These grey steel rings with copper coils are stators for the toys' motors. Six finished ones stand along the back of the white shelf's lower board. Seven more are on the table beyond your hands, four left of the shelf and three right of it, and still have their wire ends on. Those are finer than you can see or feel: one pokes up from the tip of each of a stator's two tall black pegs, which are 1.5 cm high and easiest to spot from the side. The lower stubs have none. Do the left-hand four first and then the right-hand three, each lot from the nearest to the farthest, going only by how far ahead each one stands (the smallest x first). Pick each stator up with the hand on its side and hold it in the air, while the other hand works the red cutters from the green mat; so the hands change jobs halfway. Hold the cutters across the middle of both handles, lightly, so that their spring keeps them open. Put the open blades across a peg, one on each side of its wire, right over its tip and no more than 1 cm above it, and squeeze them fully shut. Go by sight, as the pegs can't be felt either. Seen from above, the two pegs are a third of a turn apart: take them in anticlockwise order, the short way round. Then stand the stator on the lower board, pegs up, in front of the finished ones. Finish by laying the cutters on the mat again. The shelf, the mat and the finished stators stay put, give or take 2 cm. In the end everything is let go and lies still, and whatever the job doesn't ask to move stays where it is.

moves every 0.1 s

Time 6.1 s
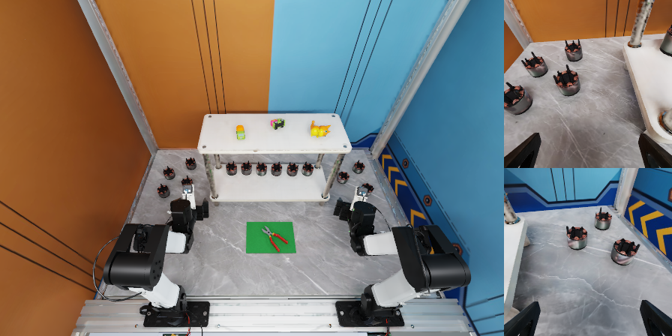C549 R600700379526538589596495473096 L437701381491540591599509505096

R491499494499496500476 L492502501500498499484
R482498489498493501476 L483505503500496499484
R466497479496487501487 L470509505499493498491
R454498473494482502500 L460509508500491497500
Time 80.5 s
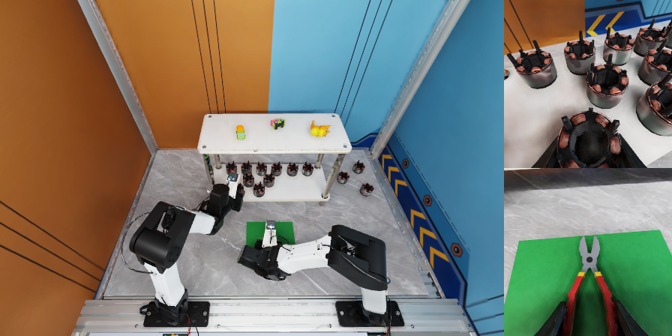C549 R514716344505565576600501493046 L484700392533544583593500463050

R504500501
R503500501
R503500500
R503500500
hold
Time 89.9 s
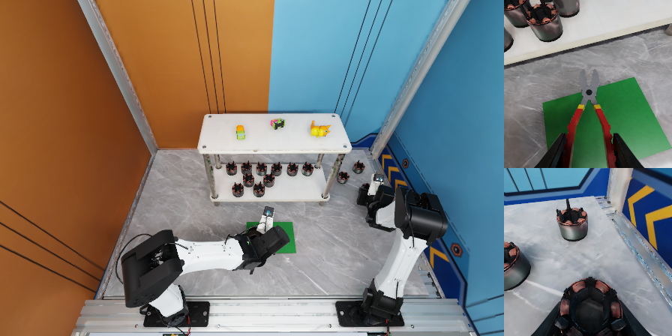C549 R628715404520543588598500478050 L511698346521566572595503469046

R495467493500498500490 L518463501503540496500
R491453489500497500490 L518462500503541495500
R474449478503490499490 L518462498504541495500
R460452469506484498490 L518462496504542495500
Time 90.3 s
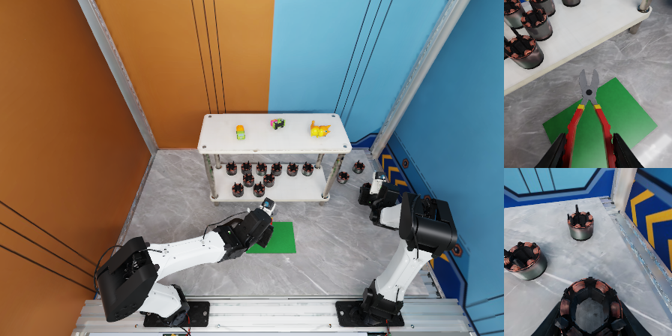C549 R623707398515547587598501482050 L511691349542567561581502442046

R446463460505479498490 L517462494504543495500
R439472458504476499490 L517459493504543494500
R436471460505474499490 L518453493505543492500
R436468461507474499490 L518449492505543491500
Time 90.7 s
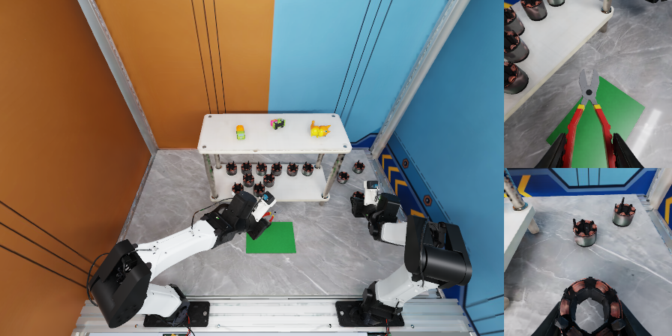C549 R605702383495548587600502505050 L511685351559568543559500420046

R433468464507473499490 L516453490505540491500
R431471465507473499490 L515460489504537492500
R429474468505473499490 L513470487503532494500
R429477468504474500490 L511475487503527494500
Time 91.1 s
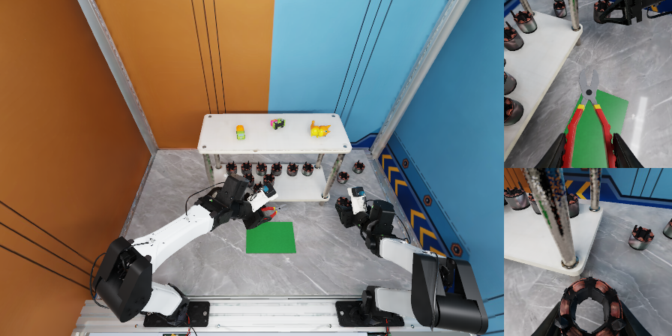C549 R583695371471545584595501532050 L512677351570566526536498407046

R428479472503475500490 L510477488503520494500
R428481475502476500490 L509479490504515494500
R429482480502477500490 L509480493504511493500
R432479485503479501490 L509480496504509493500
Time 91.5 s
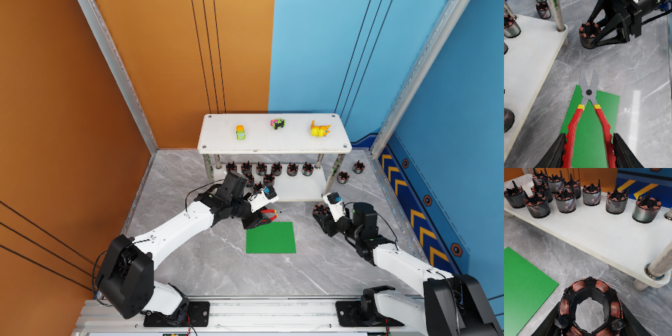C549 R558694361447548570580502559050 L513677349572566518527498404046

R441472493505483501490 L509480498504507493500
R447468499507486502490 L509480499504506493500
R459470503507490503490 L508482500504505494500
R467473504506493503490 L506487500503504495500
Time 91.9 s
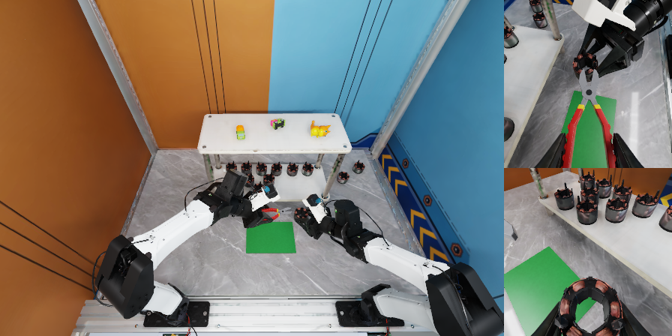C549 R541691357434548558567502574050 L514674348576563516522498403046

R481476506506498503490 L504491501502502497500
R490476508507500503490 L502494501
R496477510507502503490 L501496502
R498477510507502504490 L500498501
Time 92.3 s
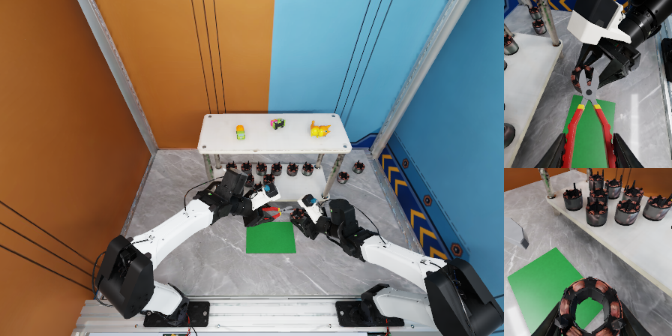C549 R538691356433549556565502576050 L515672348577562515521499402046

R497477510507502504490
R497477510507502504490
R497478509507502504490
R498481507506501503490
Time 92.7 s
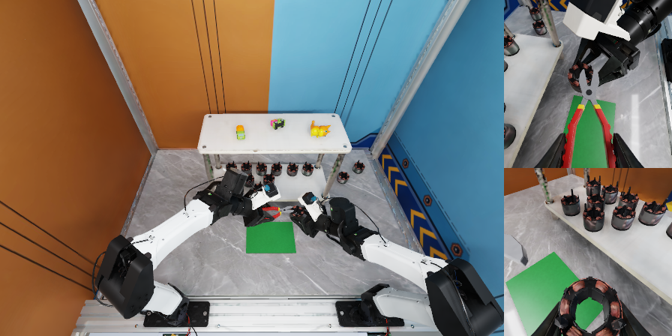C549 R538688358433547558567502575050 L515672348577561516521499402046

R498486505505500502490
R498490503504500502490
R499495501
hold
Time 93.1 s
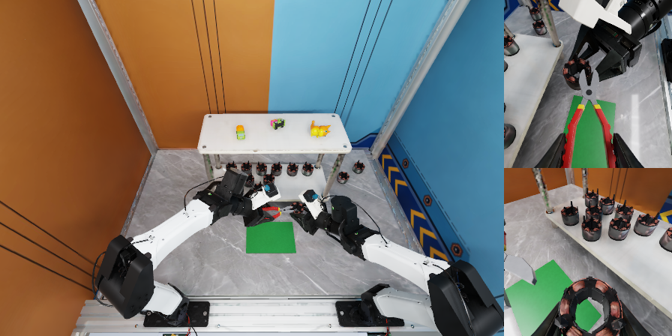C549 R538684359433543560567500574050 L515672348577561516521499402046

hold
R500503498
R501504498
R501505498
R501505499
R501505499
R501504499
R501505498
R501505498 L508502501500500502500
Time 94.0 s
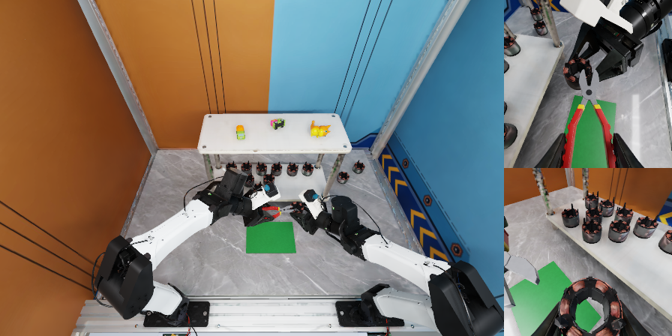C549 R538684359432542561567500575050 L515672348577561516521500402046

R501504499 L515502503499500503500
L519504503499500504500
L521509503497500506500
L513513500496499506500
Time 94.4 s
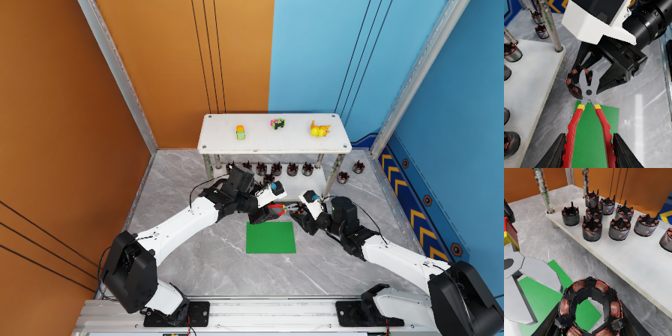C549 R538685359432542560567500575050 L520671350576563517521502402046

L507512500496499505500
L502510499496499504500
L502508499496500503500
L503508498496500502500
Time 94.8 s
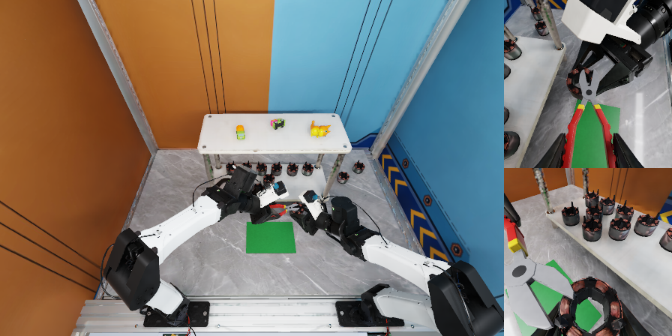C549 R538685359432542560567500575050 L520671350574564518522502402046

L503508498496500502500
L502508497497500502500
L501505498
hold
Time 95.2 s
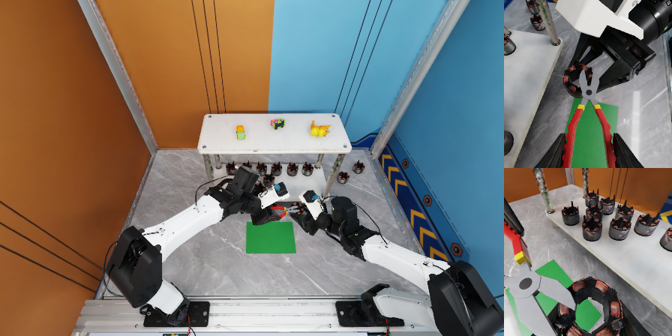C549 R538685359433543560567500575050 L520673350573566516522500402046

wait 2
L501501500
L502503499
L502504499
L501503499
L500503500
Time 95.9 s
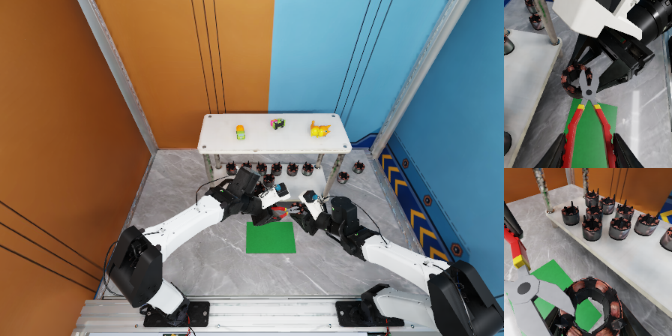C549 R538685359433543560567500575050 L521674349573566516522499402046

L500503500
L500502501
L500503500
L500503500
L500503500
L499503499
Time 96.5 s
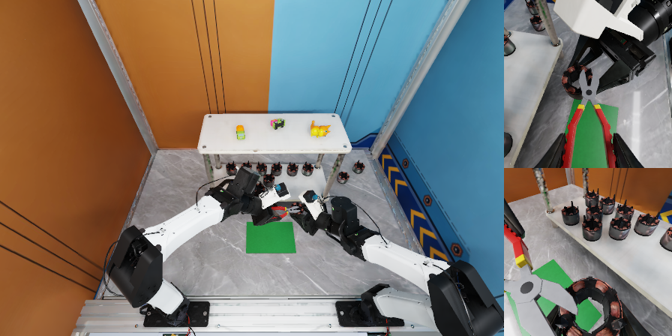C549 R538685359433543560567500575050 L521674350573566516522500402046

L499502499
hold
hold
hold
hold
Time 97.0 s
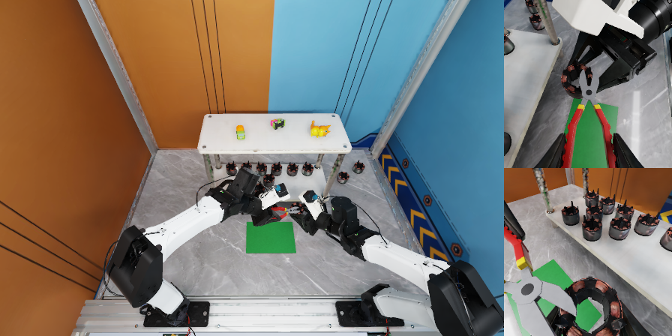C549 R538685359433543560567500575050 L521674349573566516522500402046

L500500500500500500460
L500500500500500500460
L500500500500500500471
L500500500500500500476
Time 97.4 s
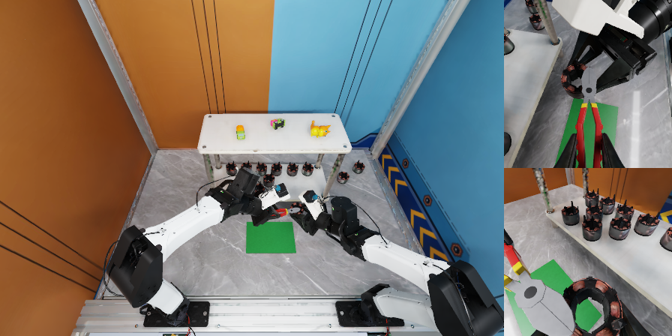C549 R538685359433543560567500575050 L521674349573566516522500402024

L500500500500500500476
L500500500500500500476
L501496502500500499521
L503492504500500499521
L508493513501500497518
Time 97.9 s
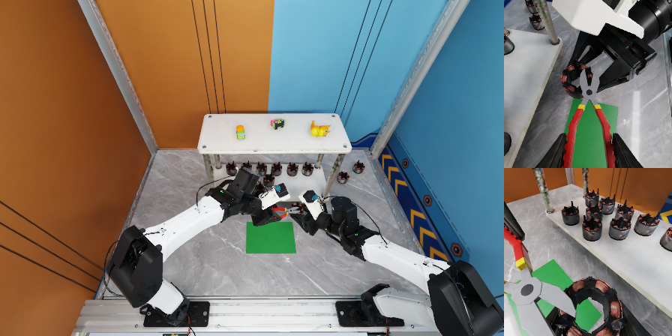C549 R538685359433543560567500575050 L521674350573566516522500402046

L514495522501500496500
L518497521500500498500
L520497515500501500500
L515493508
